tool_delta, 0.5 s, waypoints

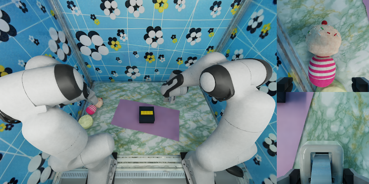R 262 799 599, -2 100 0, -2 0 100, 53. L -398 742 512, 0 100 0, 88 0 -47, 78. Camera 881, -1 77 63, 100 1 0

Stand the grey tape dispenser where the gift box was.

R648564489500498574494 L500500500500500500499
